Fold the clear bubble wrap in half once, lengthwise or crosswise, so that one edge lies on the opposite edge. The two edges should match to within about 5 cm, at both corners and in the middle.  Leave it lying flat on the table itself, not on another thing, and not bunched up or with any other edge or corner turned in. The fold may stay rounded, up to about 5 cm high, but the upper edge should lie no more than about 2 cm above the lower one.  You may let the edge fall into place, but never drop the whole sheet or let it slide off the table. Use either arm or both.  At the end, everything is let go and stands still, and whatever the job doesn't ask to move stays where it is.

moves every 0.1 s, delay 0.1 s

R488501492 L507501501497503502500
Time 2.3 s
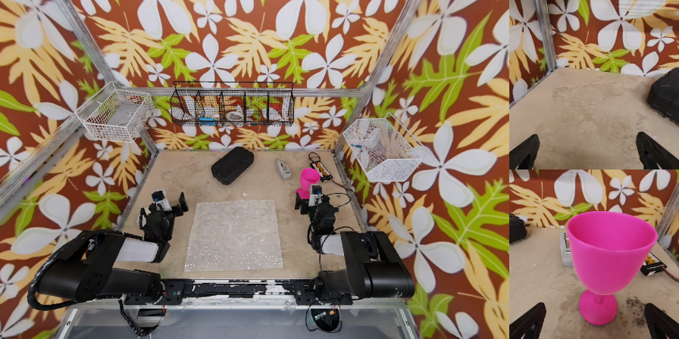C551 R557664354492527596600502508091 L410665347484517597598495517092

R475502483498499500500 L514503502494507505500
R466503475 L520503503492510507500
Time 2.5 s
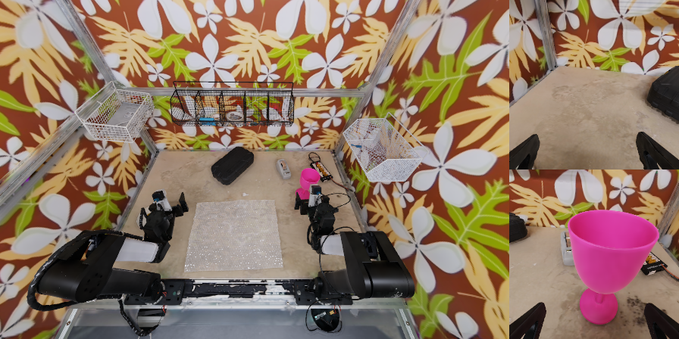C551 R555665353491528596600501509091 L410666346484519597599496517092

R467499473498501500500 L524501505491512509500
R475502475498504501500 L524502506491513509500
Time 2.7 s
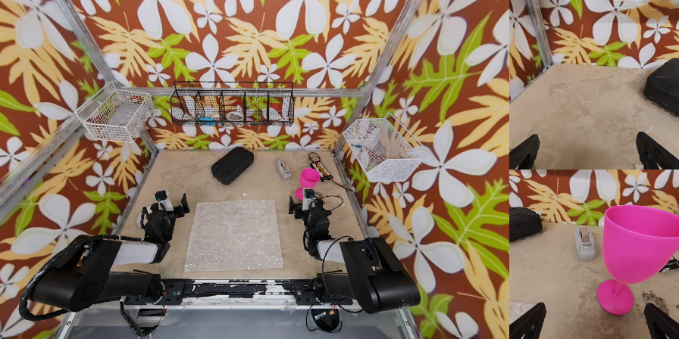C551 R547665349486529595599501514091 L413666346488522597599499513092

R480505474496505500500 L526505506489514510500
R481508472495506500500 L527507505488514511500
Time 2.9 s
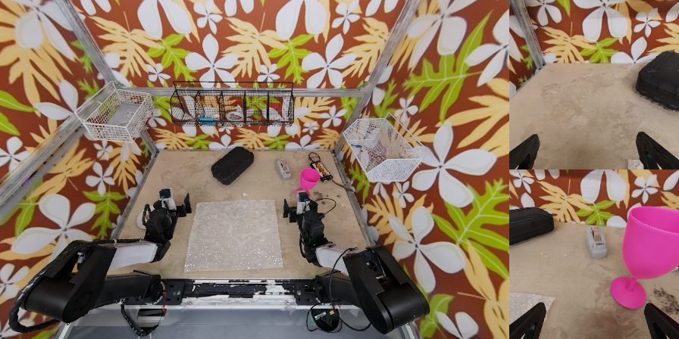C551 R541664344484529594599501516091 L416667347493526596600503507092

R485507475496506500500 L525505504489513510500
R486508473496507500500 L526505504489514511500
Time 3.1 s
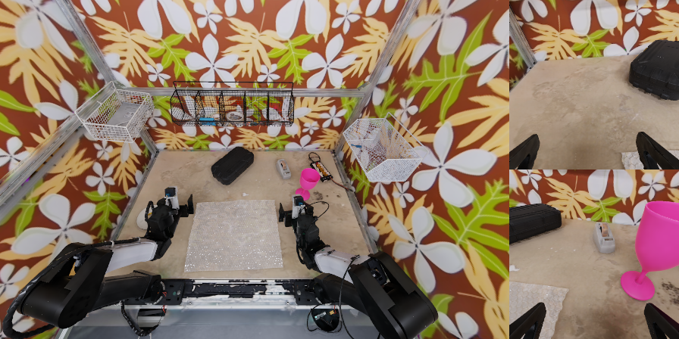C551 R536664340483530594598502518091 L420668348498531595600508500092

R487510471495507499500 L526506503488515511500
R491508476496507499500 L523504503490513510500
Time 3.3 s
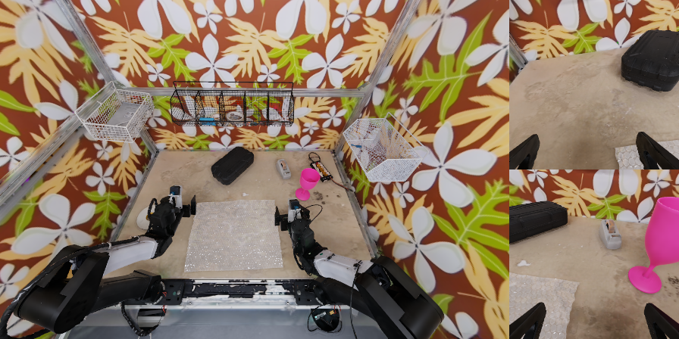C551 R531665336482532593598502518091 L423669348502537593599513493092

R493508475496507499491 L525504503489514510495
R492508472496507499491 L527504503488515511495
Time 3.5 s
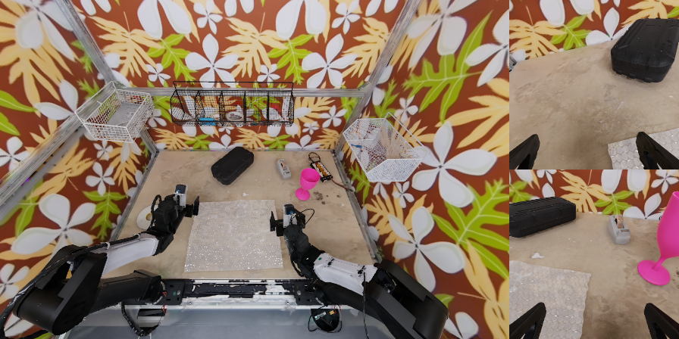C551 R527666332482534592598502519089 L427670349506542590598516486091

R494504478497506500495 L522502503491513509500
R495502479498507501488 L523504502490514510494
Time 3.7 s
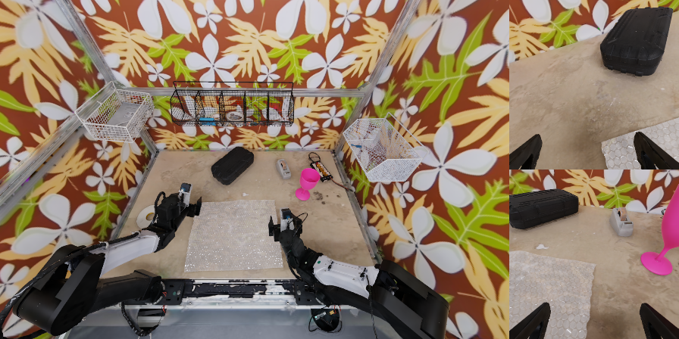C551 R524668326481537591598501520083 L430670350510547588596520479087

R495501478498508501488 L524509500487515511494
R488501472498505501482 L530510502485518513491
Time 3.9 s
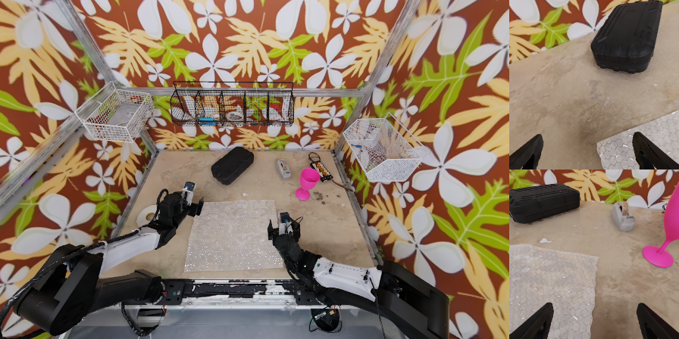C551 R522670323482539590598501519074 L433671350513552585593523472083

R489501471498505501488 L531509503485519513493
R496503472498507500482 L529511500484519514490
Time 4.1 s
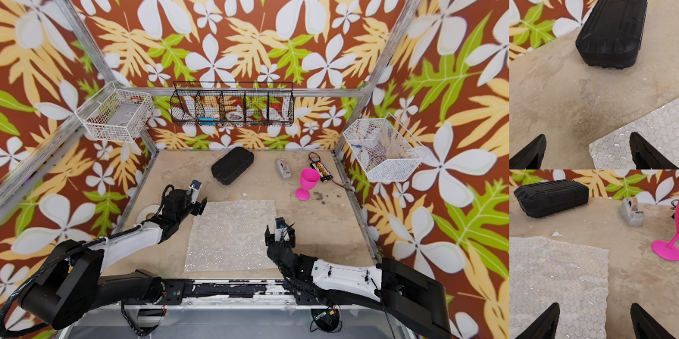C551 R518670318479541589598502521063 L438671351516558580589526463078

R498504472497507499488 L527513498483519514494
R502505474498507499482 L526513497483520514491
